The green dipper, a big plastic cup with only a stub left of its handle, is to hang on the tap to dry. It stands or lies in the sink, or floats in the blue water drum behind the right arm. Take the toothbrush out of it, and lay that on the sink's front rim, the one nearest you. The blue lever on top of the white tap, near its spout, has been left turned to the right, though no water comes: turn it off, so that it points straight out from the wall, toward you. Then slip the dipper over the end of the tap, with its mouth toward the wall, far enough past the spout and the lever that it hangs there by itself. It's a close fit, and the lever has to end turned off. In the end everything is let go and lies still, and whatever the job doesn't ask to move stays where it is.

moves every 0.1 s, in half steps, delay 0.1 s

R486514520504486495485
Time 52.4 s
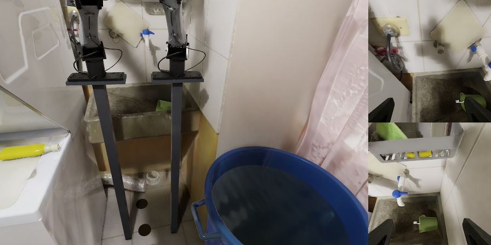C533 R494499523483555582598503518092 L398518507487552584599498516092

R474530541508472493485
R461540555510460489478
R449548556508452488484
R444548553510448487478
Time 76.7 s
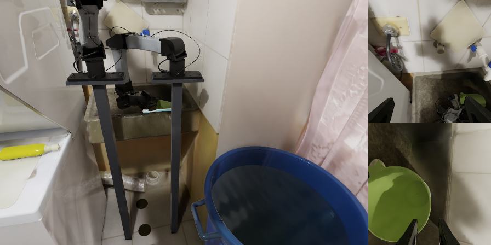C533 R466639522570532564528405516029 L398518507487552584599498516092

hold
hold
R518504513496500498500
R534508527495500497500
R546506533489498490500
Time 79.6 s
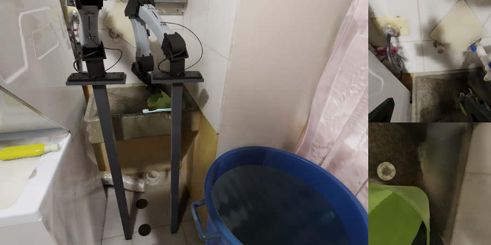C533 R475626527545572552566433536006 L398518507487552584599498516092

R486472496481486551495
R485472495481484551495
R478472500481484551495
R473472505480482552495
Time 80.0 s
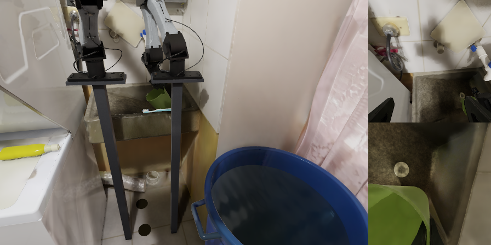C533 R477622525525586545578455543006 L398518507487552584599498516092

R468474511480482552495
R467476509477482553495
R460476505477480553495
R452470513479478554495
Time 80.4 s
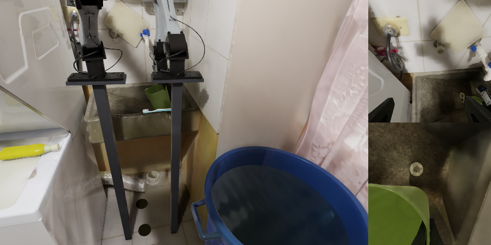C533 R478619524504595532585480550005 L398518507487552584599498516092

R444462524483478554495
R441456532487478556495
R439452531487478556495
R439450526489478557495
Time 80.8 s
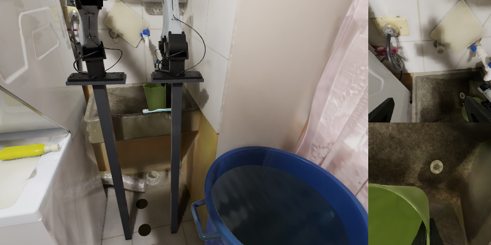C533 R475617523481597515583508555005 L398518507487552584599498516092

R440452525492480554495 L518524504503506499485
R443454522494482550495 L535548510503512499485
R449460520494484546495 L546570511499514497493
R454466518493484543495 L554564521497514496486
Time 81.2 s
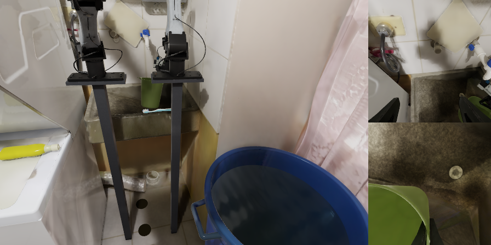C533 R469612524460592503575531558005 L401522509491551586599498512078

R457472515493484543495 L558552532495512497486
R460480510491484542495 L556546535492508498493
R460486505489486541495 L555546539489504499500
R459488507489486541495 L555546539489502499500
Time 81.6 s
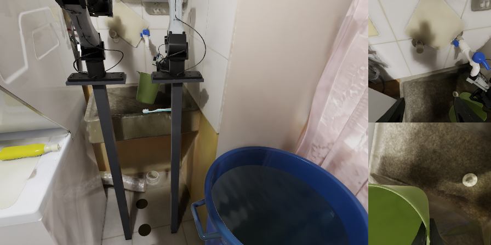C533 R466609525446584494566546559005 L413528514502551586600498499064

R459488507491488542495 L552540540491502500500
R459490507493488543495 L551538537491500500500
R459490507492490545495 L555532539493500501500
R459492507492490545495 L556526540493500501500
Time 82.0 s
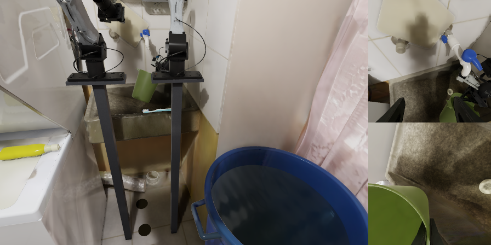C533 R462609524435574483554561558005 L424535522507556583600498493064

R459494507494492546495 L557518543496498503500
R458496509494492546495 L559504548501498503500
R459496507495494544495 L558494550504498502500
R458498509497496545495 L555496548504498502500
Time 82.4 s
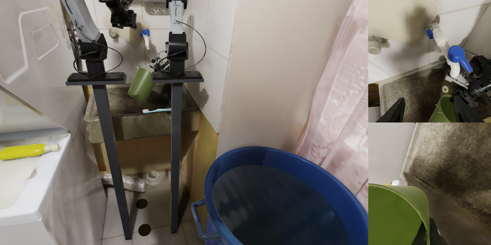C533 R458610523425561473540573555005 L436541527511560579599499488064

R459498507497498543495 L550496544504498502500
R462498506498498541495 L544496538
R466496506498500537495 L537492535504496500500
R473494511504500529495 L523488526504496500500
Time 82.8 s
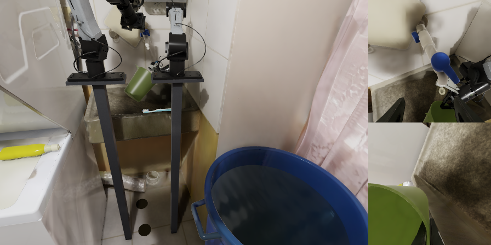C533 R454612522418547468527582551005 L445544532512561578599500485064

R471496510502502528495 L519486525506496501500
R470498508501502527495 L518486524506496501500
R468502502499502526495 L520488523504498500500
R468502498500500524495 L518488522
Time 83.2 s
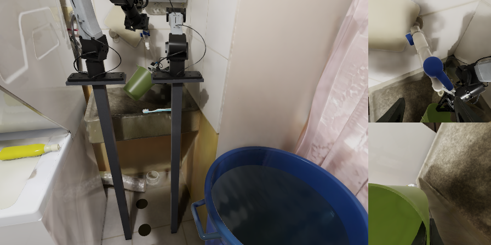C533 R452612522414539467519584550005 L448545534511561578599501485064

R469498501500500524495 L518486522507498499500
R471500504500502524495 L519486520507498499500
R471502504500502522495 L519488520
R474502503502504519495 L516488518
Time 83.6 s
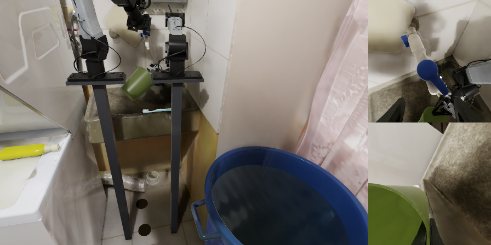C533 R450613521412532464512587548005 L451545536512561578599501484064

R478498505502504514495 L509484518
R481496507501504512495 L506484516
R483498508501504512495 L505482513
R485498504499504511495 L505484513
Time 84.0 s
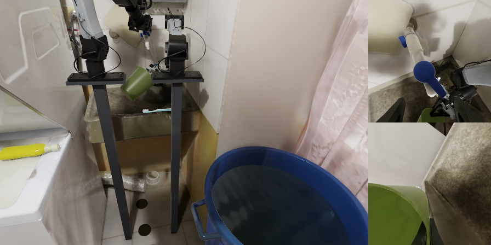C533 R449613522411529465509587549005 L452546536512561578599501484064

R486500502498504508495 L505484513
R488498501499502506495 L504488511
R492498503 L502494505
R496498503
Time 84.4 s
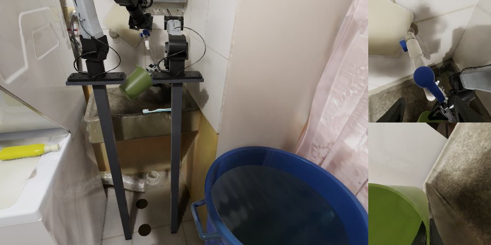C533 R447613522410526465506587549005 L452544538511560580599501485064

hold
hold
hold
hold
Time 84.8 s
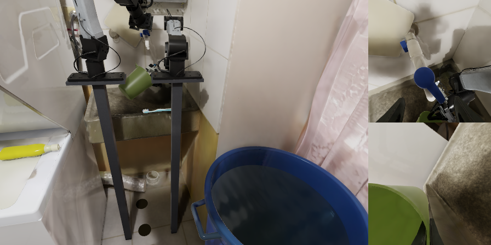C533 R447613522409525466506587549005 L452544538511559580599501486064

L503520512
L507540523
L503542517
L493544510495502502500
L487536509
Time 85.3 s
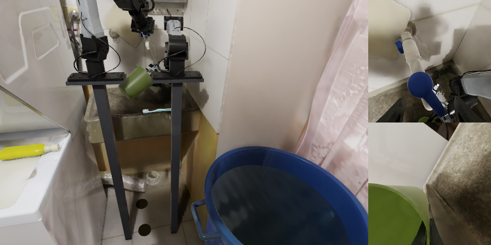C533 R447613522409525466506587549005 L454548542511558580599500486064

L488536503
L475536492492502503500
L467530485492502503500
L465528481494502504500
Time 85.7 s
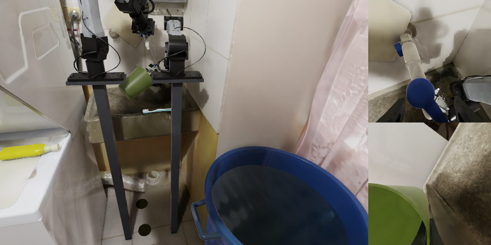C533 R447613522409525466506587549005 L453549544511557582599499487064

L473526478493504506500
L474520479494506504500
L474516479495506502500
L471516477495504502500
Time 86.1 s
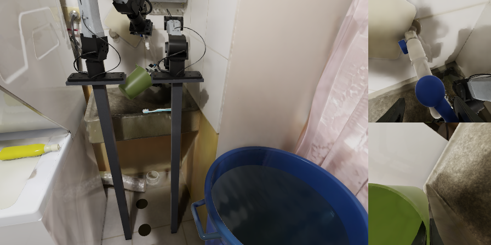C533 R447613522409525466506587549005 L451551544511558581599499486064

L467514476496502505500
L466514477496502505500
L467514480496500505500
L471514482496500505500
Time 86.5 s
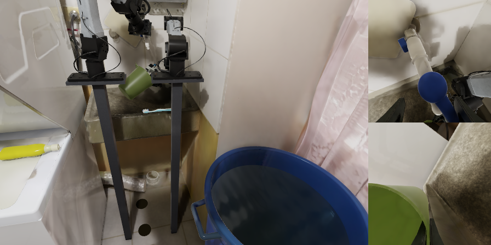C533 R447613522409525466506587549005 L450551543514558580599498484064

L471514482497498505500
L471514482497498505500
L471514482497498507500
L473512483497498507500
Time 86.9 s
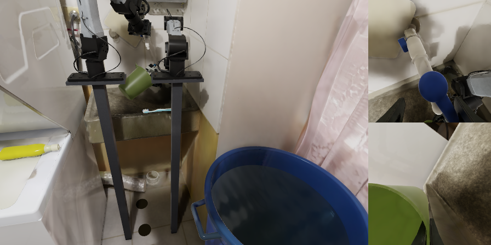C533 R447613522409525466506587549005 L449551543514558580599498484064

L477512487496498505500
L478512490496496505500
L479510492497496505500
L479510492497494505500
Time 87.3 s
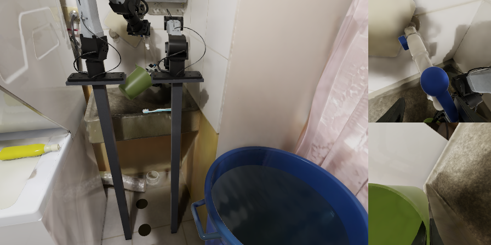C533 R447613522410525466506587549005 L449552542516558580598498482064

L478510494497494505500
L479510497497494505500
L479508497497494505500
L479508497497492505500
L498492486497492505500
L515474472497492505500
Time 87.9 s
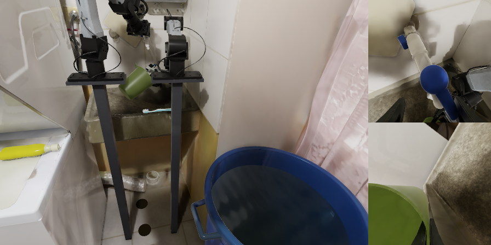C533 R447613522410525466506587549005 L449552541516559579598498481064

L510464456499498502500
L506456450503504495500
L494480457496518485500
L487508467489534481500
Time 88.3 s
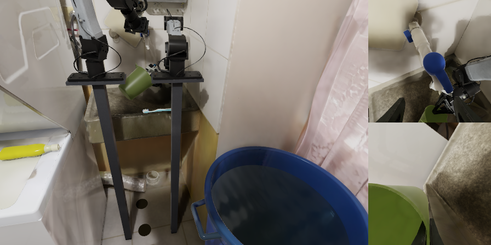C533 R447613522410525466506587549005 L447547534513561578599501483064

L485536475482546476500
L498546472482558474500
L509548471484566468500
L513556468485570466500
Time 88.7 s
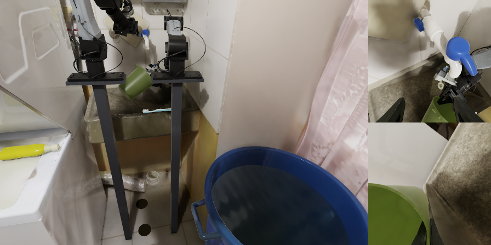C533 R447613522410525466506587549005 L435552531525565572596491474064

L514556465488570464500
L516546466495568460500
L515536474505566456500
L513526486513564453500
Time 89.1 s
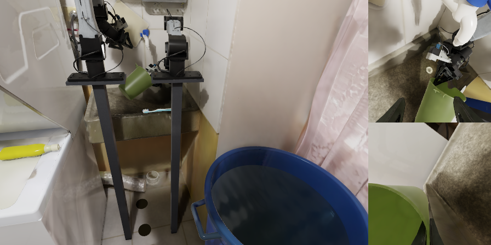C533 R447613522410525466506587549005 L430567524550569552585471456064

L514526493519558451500
L515522501524552454500
L517504510528540465500
L516498514532532469500
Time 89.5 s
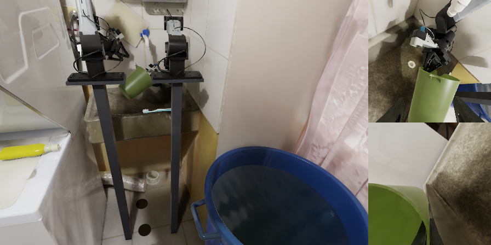C533 R447613522410525466506587549005 L428577518573559534565452441064

L515498516530528470500
L513508510523524469500
L511504514523518475500
L512498517524512478500
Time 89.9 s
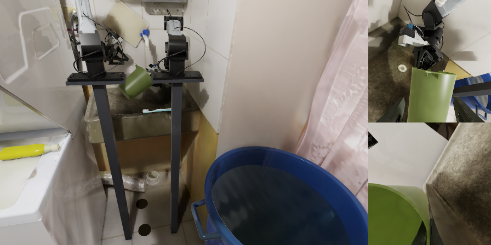C533 R447613522410525466506587549005 L428581517584548526551448432064

L512496517521510479500
L511498514515508478500
L509502513514508480500
L508502515516506481500
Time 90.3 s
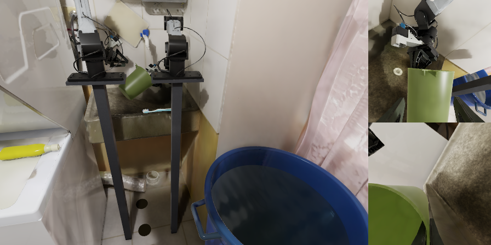C533 R447613522410525466506587549005 L429583515588542522544447427064

L508504515516504481500
L509500518513502482500
L508496519511500485500
L508492521510498487500
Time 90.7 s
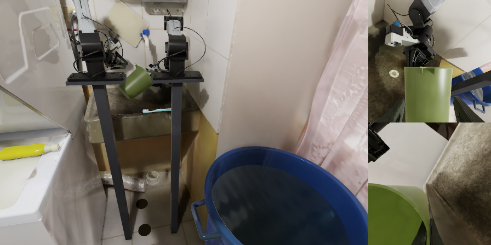C533 R447613522410525466506587549005 L429584514591538519538447425064

L508492521508496488500
L508492521506496487500
L508492521506496487500
L508492515505496489500
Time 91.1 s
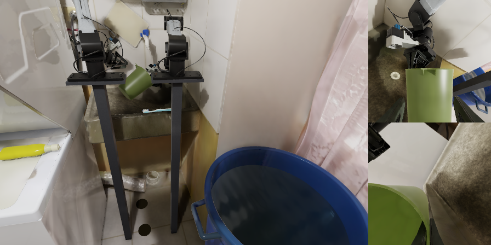C533 R447613522410525466506587549005 L429584515591536520537448423064

L506492510503498493500
L506496505
L503500504
hold
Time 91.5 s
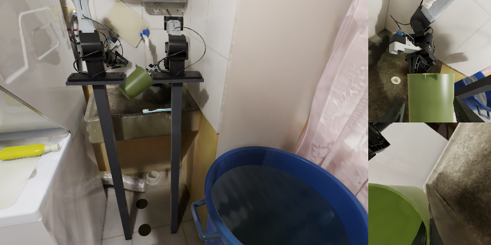C533 R447613522410525466506587549005 L429583517592532523537448423064

hold
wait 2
L517502501
L532504506496504503500
L545504503493502501500
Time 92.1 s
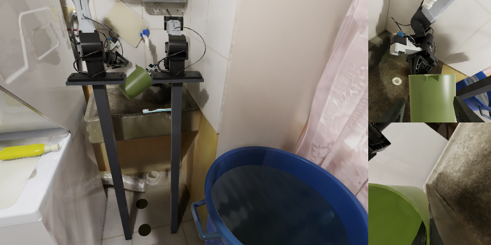C533 R447613522410525466506587549005 L430584518592533523537451421064

L545500499487500498500
L530492497486496496500
L522486500490496498500
L521484503495496497500
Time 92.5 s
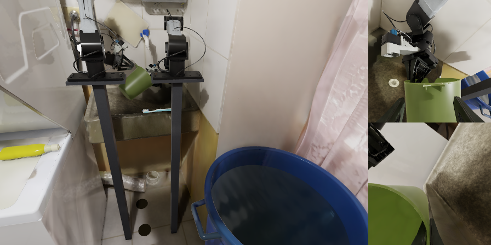C533 R447613522410525466506587549005 L437587519592534520535449422064

L522486501495496497500
L517484501495496497500
L514484498494496499500
L515484501
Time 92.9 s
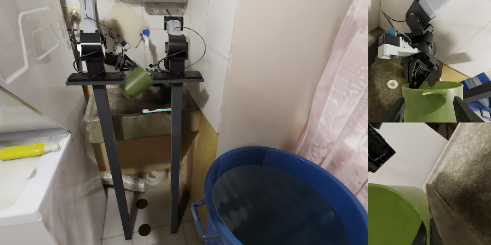C533 R447613522410525466506587549005 L439588519592534520536448422064

L517486501
L518486500
L512484499495498497500
L508482497
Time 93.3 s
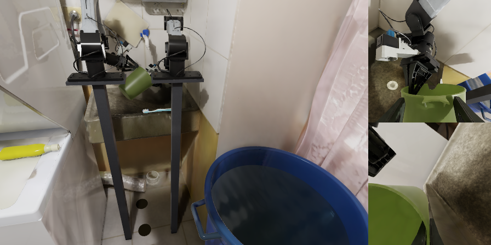C533 R447613522410525466506587549005 L442589520592534520536448422064

L504482500
L503482499
L503484499
L503484499
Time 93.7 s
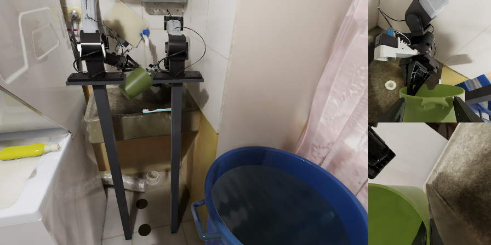C533 R447613522410525466506587549005 L442589520592534520536447423064

L503486499
L503490499
L501496498
hold
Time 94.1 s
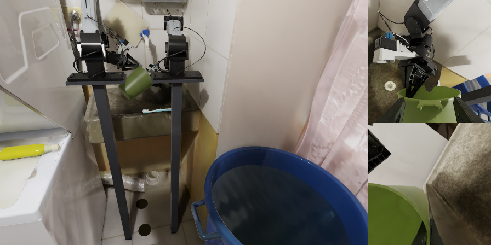C533 R447613522410525466506587549005 L442587520592534520536447424064

hold
hold
hold
L499500502502500501460
L499500502502500501460
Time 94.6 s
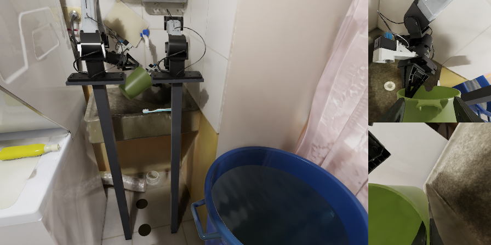C533 R447613522410525466506587549005 L442587520592534520536447424053

L500500500500500500460
L501500498498500499471
L501500498498500499472
L501500498498500499472
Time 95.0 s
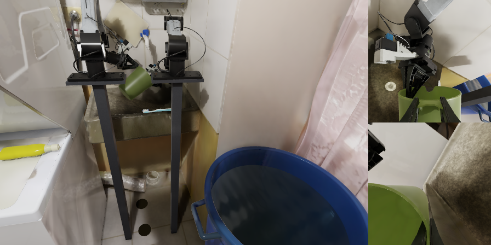C533 R447613522410526466506587549005 L442587520592534521537447423029

hold
hold
R499500502500502500523
R499500502500502500523
R499500502500502500515
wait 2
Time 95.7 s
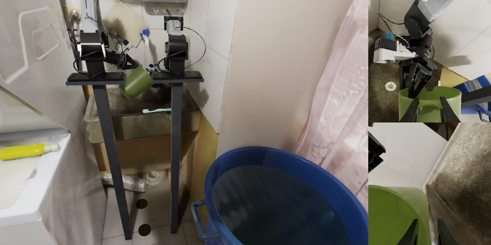C533 R447613522409525466506587549027 L442587520592534521537447423029

hold
R525490512
R551478528
R549484532506498501500
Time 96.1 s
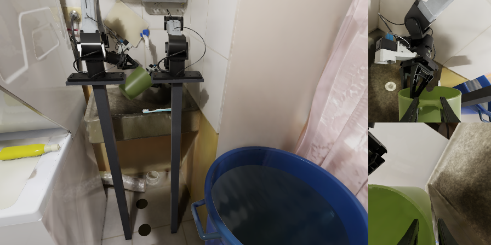C533 R448611522409524465506590544027 L442586520592534521537447423029

R536488550520496496500
R518484555519492492500
R509472566518490486500
R506474554514492489500
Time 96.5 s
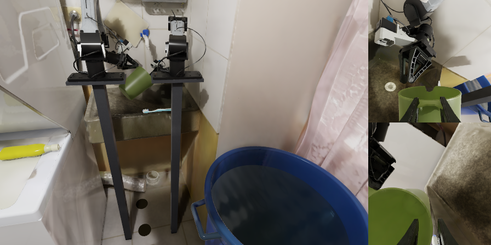C533 R453607530409525468508587548027 L442586520592533521536447423029

R505482531509494491500 L488484503491488500490
R505484518506494492500 L477466507481474498490
R504484515508494493500 L470444508472464498490
R504484515509494495500 L465432508466458497490
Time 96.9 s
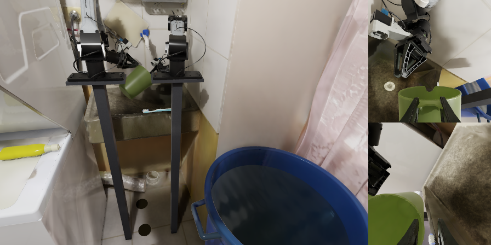C533 R453607533410528468509587549027 L442583520591534525540445426029

R503482517509494495500 L469430505462454500490
R503484517511496496500 L476432504460454501490
R500488513508496497500 L484438506458452500490
R499494506 L489444510459450498490
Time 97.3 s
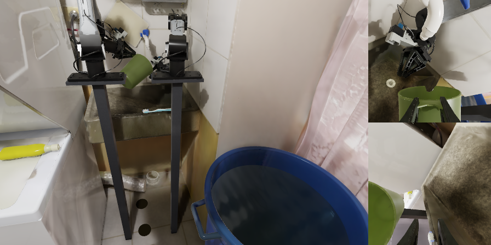C533 R453605535411531467510585551027 L439570520584538538554439442029

L495452511458448496490
R500502496 L503456512459446494490
L506462516461444493490
L505464518464442492490
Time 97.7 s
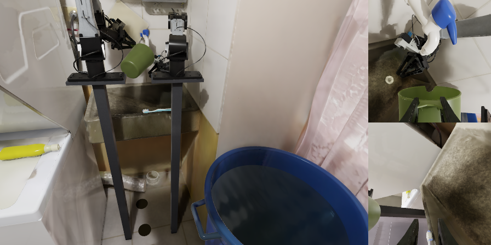C533 R454605536411532466510584553027 L440559521575543551564432464029

L503470517467438491490
L500472518469438490490
L491486518477450493490
L487490518481452493490
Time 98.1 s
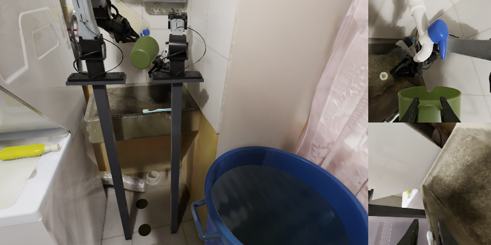C533 R454605536411532466510584553027 L444551522564547561566426488029

L489494515485456495490
L493486514488458497490
L488488516492464498490
L484492515492466498490
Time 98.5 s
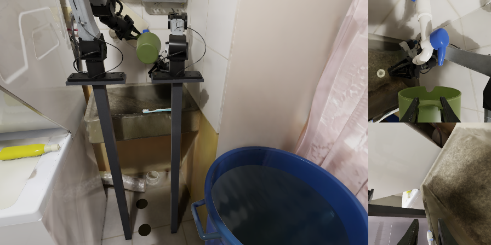C533 R454605536411532466510584553027 L446548523556549567564423504029

L485496513492468498490
L490492511495468497490
L490488511495468497490
L489492510495468497490
